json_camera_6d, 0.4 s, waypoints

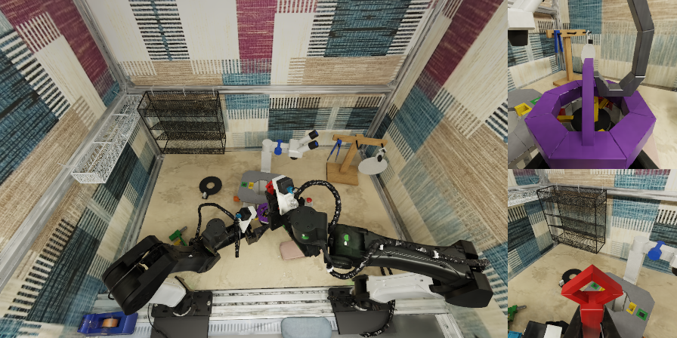R 48 72 610, -46 -55 70, 88 -35 31, 14. L 38 175 755, 89 -35 28, 45 69 -57, 56. Camera 884, -1 -63 -77
{"right": {"position": [0.048, 0.072, 0.610], "rotation": [-0.081, -0.759, -0.646, 0.884, -0.354, 0.305], "gripper": 0.014}, "left": {"position": [0.038, 0.175, 0.755], "rotation": [-0.002, -0.633, -0.774, 0.451, 0.690, -0.566], "gripper": 0.056}}

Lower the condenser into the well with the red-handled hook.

{"right": {"position": [0.053, 0.078, 0.606], "rotation": [-0.084, -0.760, -0.645, 0.884, -0.355, 0.303], "gripper": 0.000}, "left": {"position": [0.037, 0.174, 0.755], "rotation": [-0.005, -0.633, -0.774, 0.458, 0.687, -0.564], "gripper": 0.050}}
